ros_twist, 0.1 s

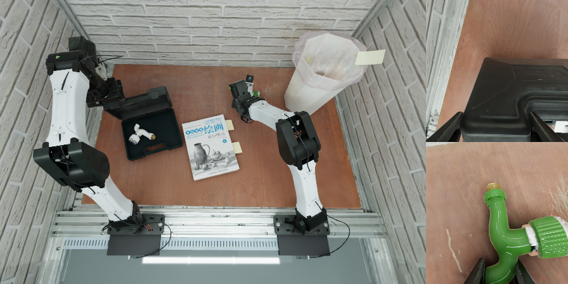R 548 -125 16, 67 -18 -72, -24 -97 2, 28. L 404 387 220, 23 8 -97, 31 -95 0, 73. Camera -12 37 844, 38 -1 -92, 0 -100 2

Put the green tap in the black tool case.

right_twist: {linear: {x: -0.002, y: -0.001, z: 0.053}, angular: {x: -0.02, y: 0.07, z: 0.01}}
right_gripper: {position: 0.000}
left_twist: {linear: {x: 0.000, y: 0.000, z: 0.000}, angular: {x: 0.00, y: 0.00, z: 0.00}}
left_gripper: {position: 0.070}
